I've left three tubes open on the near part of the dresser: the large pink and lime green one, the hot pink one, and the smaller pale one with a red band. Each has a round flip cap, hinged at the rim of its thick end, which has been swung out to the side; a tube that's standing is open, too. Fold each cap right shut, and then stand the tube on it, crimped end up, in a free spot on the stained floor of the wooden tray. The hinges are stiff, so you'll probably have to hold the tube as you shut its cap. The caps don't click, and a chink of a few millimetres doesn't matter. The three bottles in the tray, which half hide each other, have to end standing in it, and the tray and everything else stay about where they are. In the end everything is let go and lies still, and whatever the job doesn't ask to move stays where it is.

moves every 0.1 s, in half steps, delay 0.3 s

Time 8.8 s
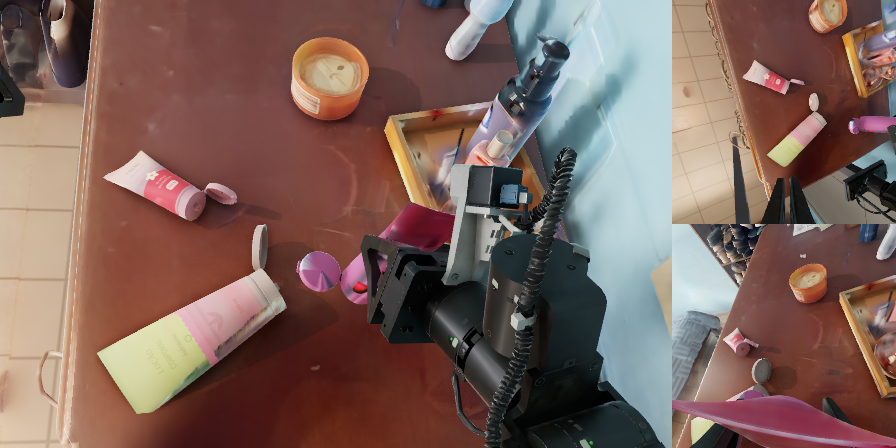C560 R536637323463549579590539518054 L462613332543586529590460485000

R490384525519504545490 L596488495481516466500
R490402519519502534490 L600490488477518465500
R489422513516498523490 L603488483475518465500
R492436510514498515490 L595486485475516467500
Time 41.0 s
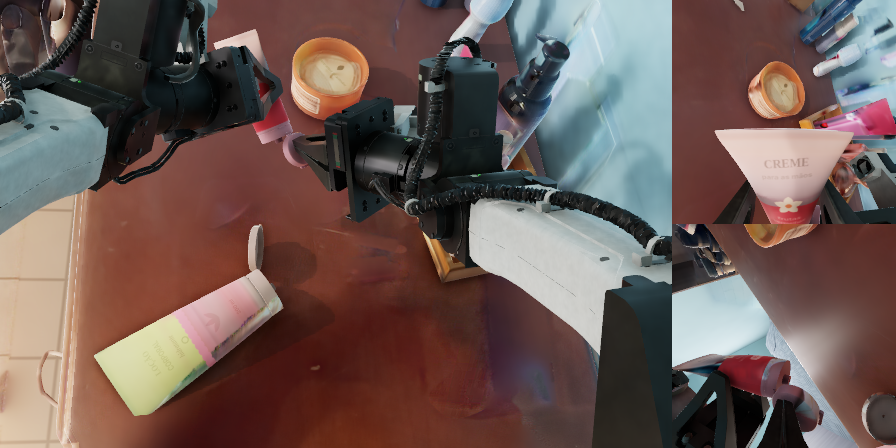C560 R514652354430551550522582447000 L502648368558556559575436487044

R494526501493502498500 L512494497501504496490
R489512505 L510496498
R486490510 L503506497
R485474516505498505500 L486516501496494507490
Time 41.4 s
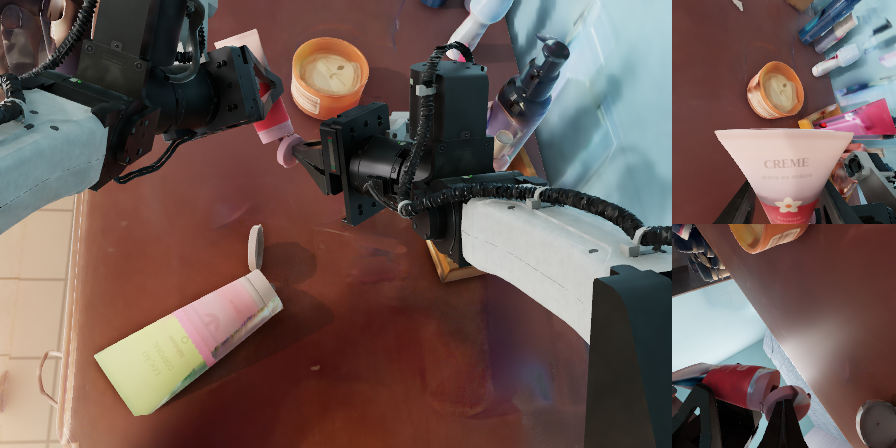C560 R514658354433556549523579443000 L504647368561554559573434485044

R485468522508498506500 L471520507496490509490
R484464527510498506500 L469522510496488509490
R482462529512498505500 L469522508496490509490
R484458529512498507500 L473520507496490509490
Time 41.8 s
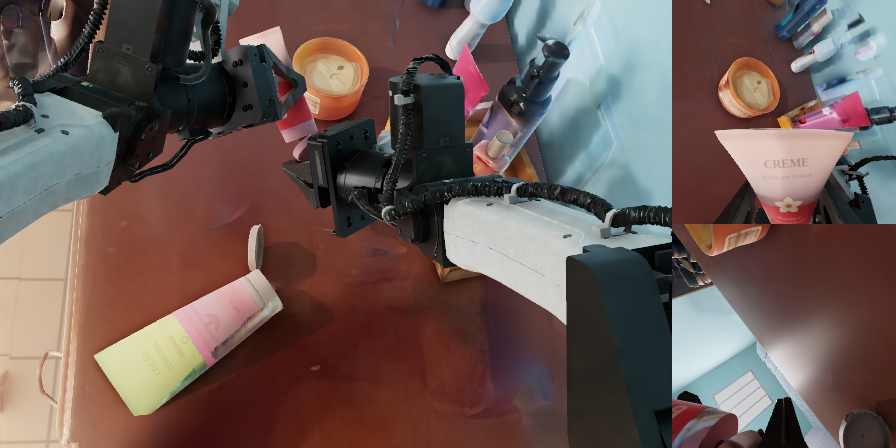C560 R512662353434559547525576439000 L509645367566550556569431480044

R490456525514498507500 L478520503496492509490
R494452526514498507500 L481516505498494507490
R494448526515498509500 L484512504497496505490
R494450524515498509500 L490508502
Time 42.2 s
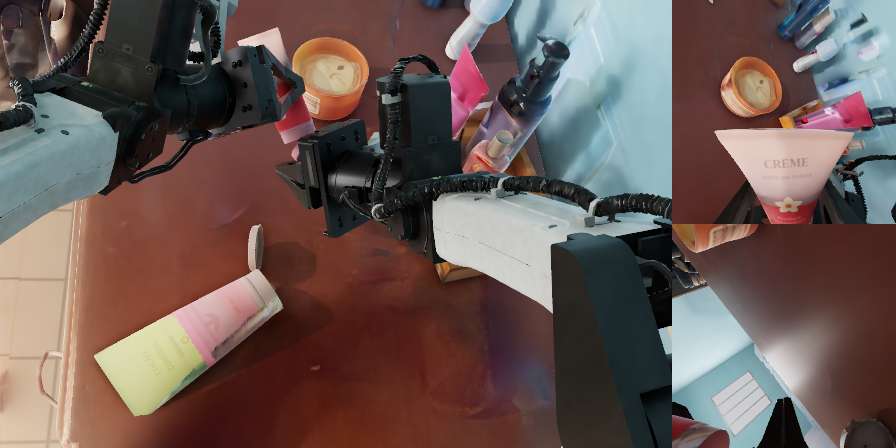C560 R511664354435560546525574438000 L508646367564552556571432482044

R494450524515498509500 L496506499
R495454522514498507500
R494460518512498507500 L505502497
R496462516512498505500 L507502496
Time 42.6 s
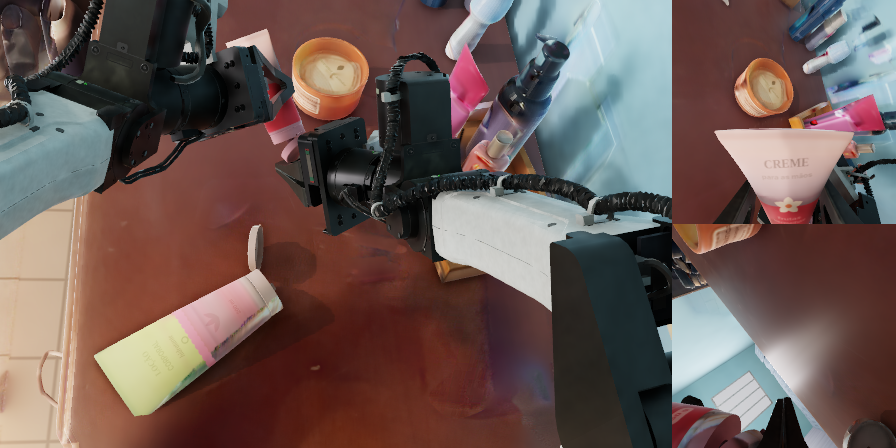C560 R511663355435560546525575439000 L505647367562554558573433485044

R495466512510496506500 L509502494
R494470510510496506500 L507504494
R496474507509498504500 L505504495
R498480507507498502500 L505504495
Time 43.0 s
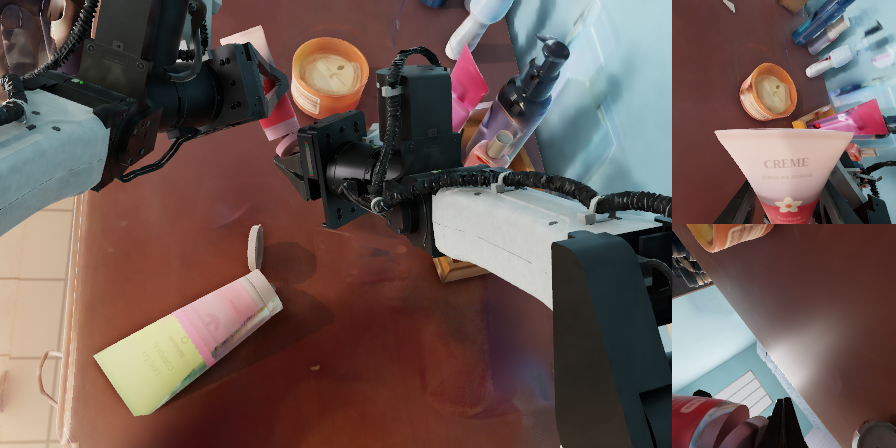C560 R510662356434559547524576440000 L504647368560554559573434485044

R501484504506500500500 L505504495
R501486504 L505504495
R503488503 L505504495
R502490501 L505504495
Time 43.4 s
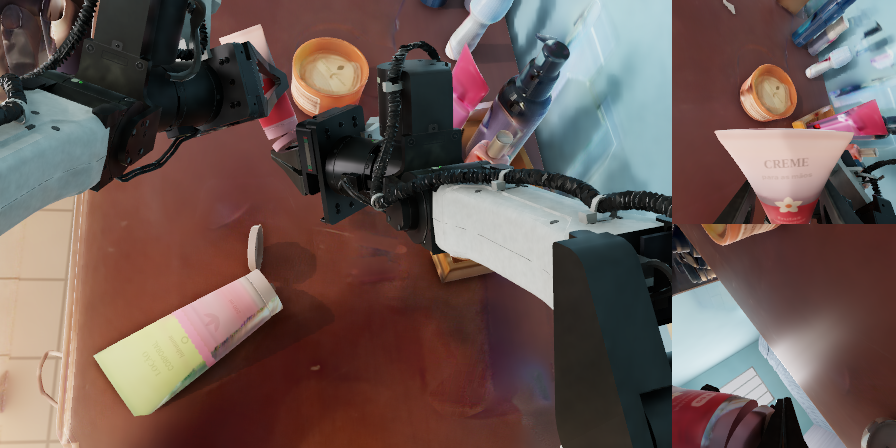C560 R509660356432556547524577441000 L504646368560553559573434485044

R502492501 L505504495
L505504495
L503504495
L503504495
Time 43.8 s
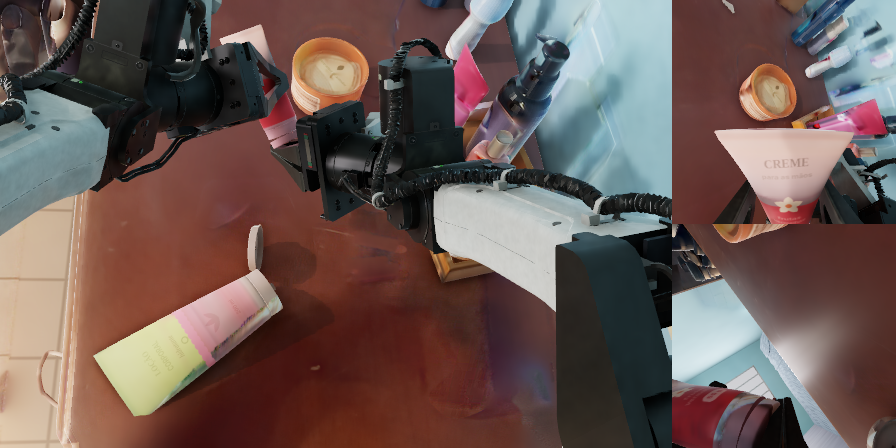C560 R509659357432556548524578442000 L504646368561553559573434485044

L503504495
L503504495
L503504495
L503504497
L501504498
L501504498
L501504498
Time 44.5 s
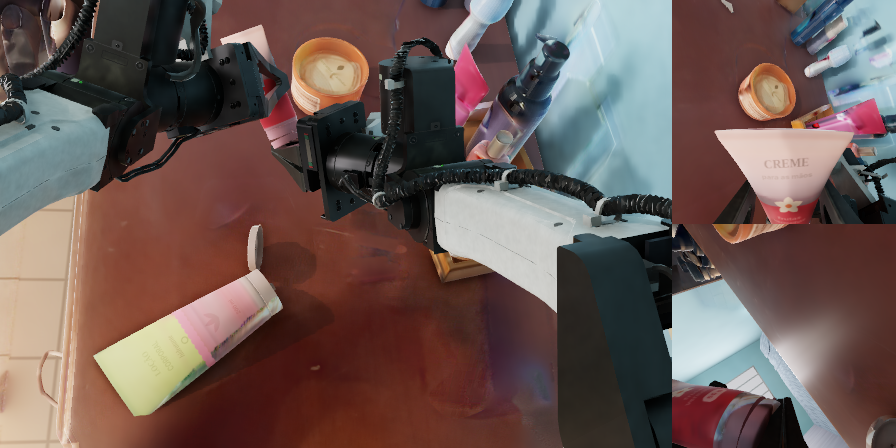C560 R509658357432556548524578442000 L504646368561553559573433484044

L501506498
R522496480 L515506501509508504504
R541490459501498498500 L528504503518516508500
R550490451 L532506504523518509500
R537492452498488484500 L542506510533522510500
R521500453495478470500 L549510515540526511500
R510500450492472461500 L555514515547530513500
R509504446487470454500 L555498521556530511500
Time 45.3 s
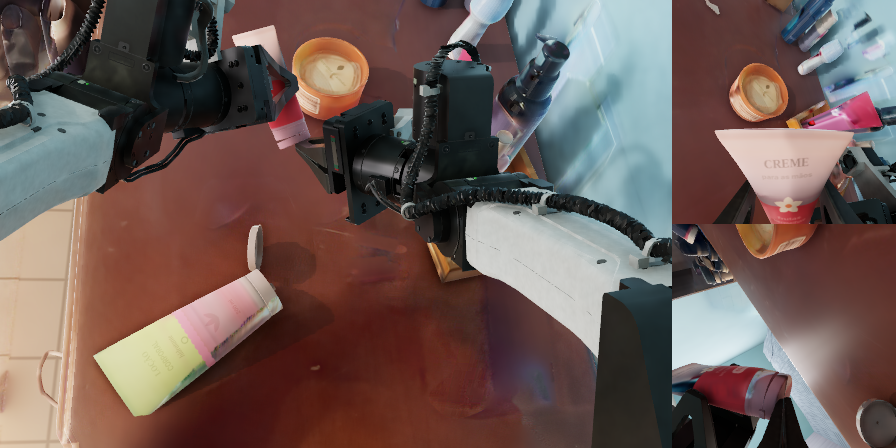C560 R516652354434553553524582447000 L507645368563551558573436476044

R514520433477470450500 L546474530566526508500
R515510428477468450500 L549478525566526508500
R519520411473466449500 L549472525569526505500
R522536398466464447500 L546462528573524503500
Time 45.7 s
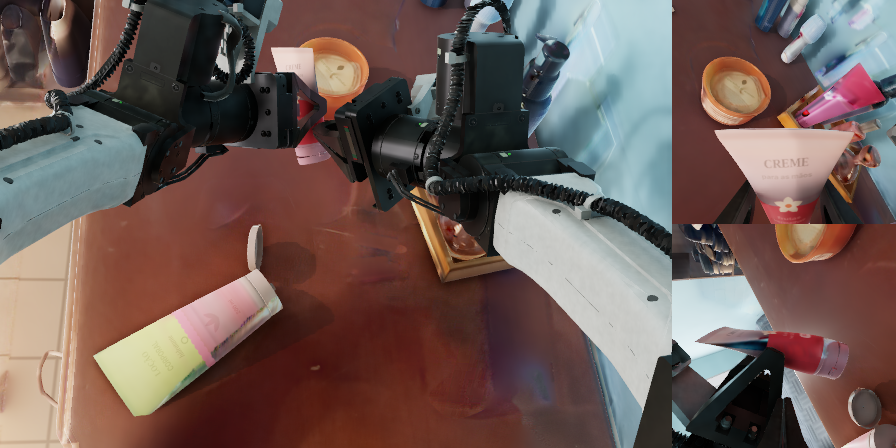C560 R519642353437557552541582460000 L515649366569549553572445457044

R526540388462464446500 L544458528575522502500
R526536382462462446500 L543456524575520502500
R531530375462462446500 L544458520575520502500
R534526370462460448500 L543458516576520500500
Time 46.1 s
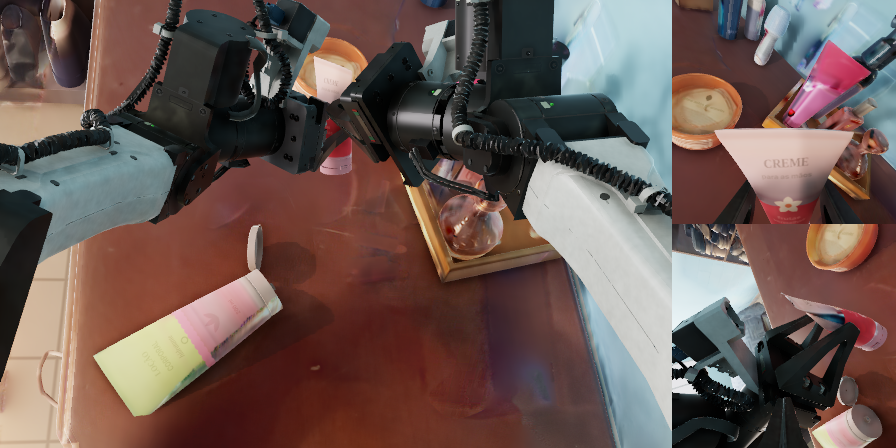C560 R521631349442566549561574473000 L524651366576542550565460435044

R528540390461470458500 L527458518561512497500
R532540387459470461500 L535460516561510497500
R533538383457468459500 L545460516563510497500
R529536392458474465500 L541462517556506494500
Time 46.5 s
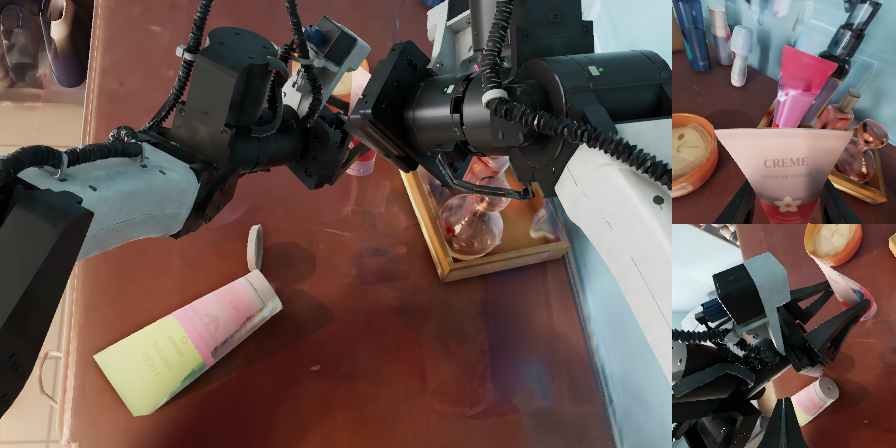C560 R524622339450577541580559487000 L532651364582533547555482418044

R521540410460482473500 L556466519548504492500
R515552428462490479500 L558456527543498489500
R510560440461494483500 L552448535540496488500
R508558449462496487500 L545448538536490487500
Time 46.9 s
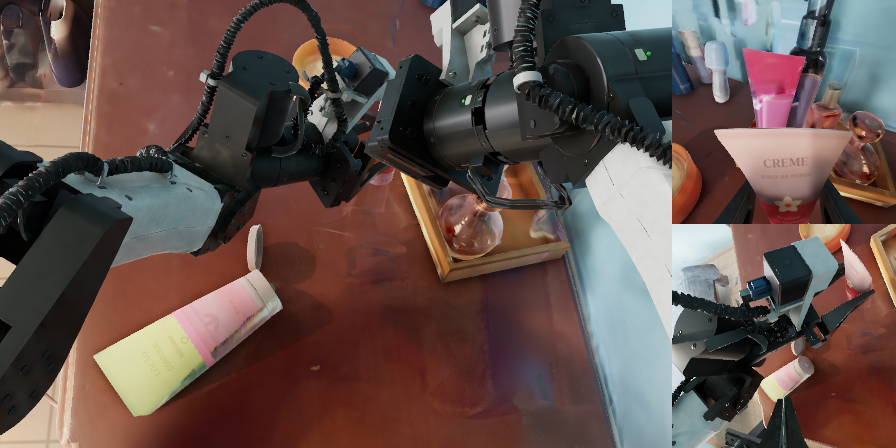C560 R527619331456583535587549495000 L540654361585529544547495412044

R506554451464496488500 L534452545532486486500
R507554453464498488500 L529456549530484486500
R506552457466498488500 L524458548528482487500
R507546463469498491500 L516460550525482486500
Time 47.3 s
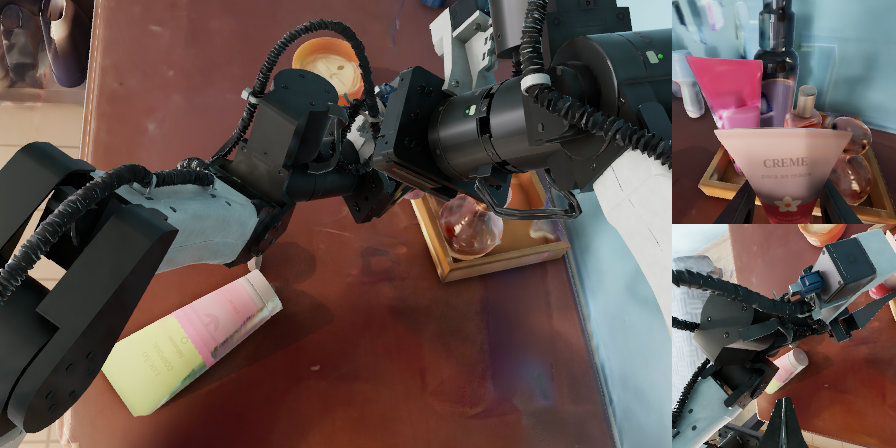C560 R528619329457585532589546496000 L549655359588527540542500409044

R507538469473500492500 L511458551525482486500
R508524475482500494500 L505460554525482486500
R506512482489500497500 L503464553523482486500
R503506489494500500500 L504468550521482486500
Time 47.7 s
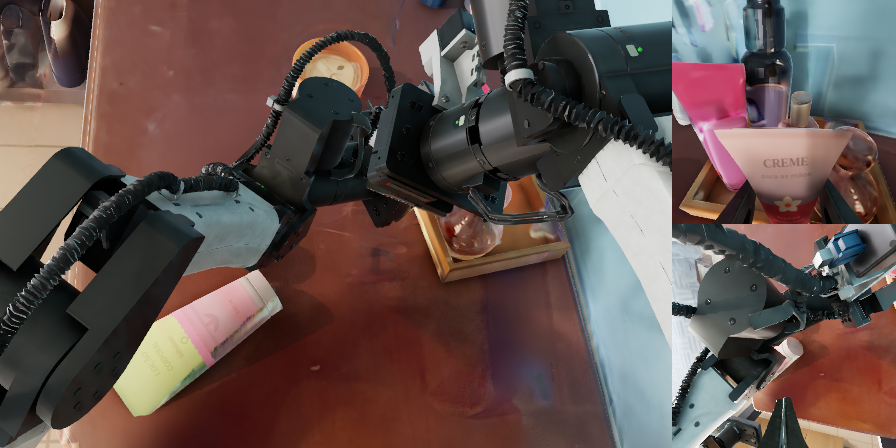C560 R528624326460589523590542492000 L554656360588526541542501409044

R500504494 L504470549521484486500
L501470545520484489500
L496468542520484489500
L494466541518482489500
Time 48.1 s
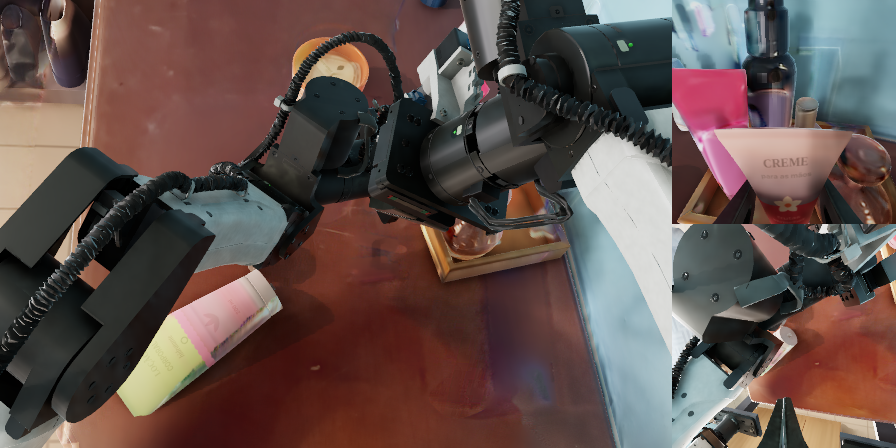C560 R529625324462590519591541490000 L556657362588524541542503409044

L492464541518482489500
L492464541520482489500
L492464541520484489500
L493462537518486489500
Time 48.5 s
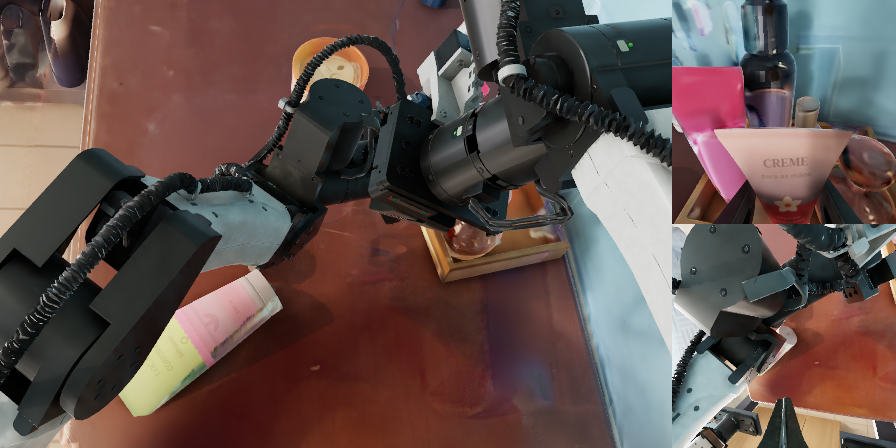C560 R529625324462590519591540490000 L556657362588524541542503409044

L493460531517488487500
L495458522516492488500
L498464515512496491500
L500476508509498494500
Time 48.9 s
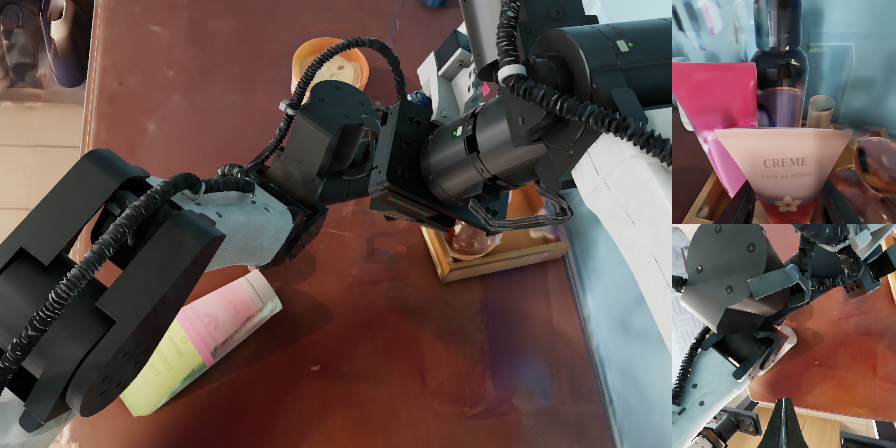C560 R529625323462591518591540490000 L556658365586523546546505411044

L500486502
L500496498
hold
L500506498
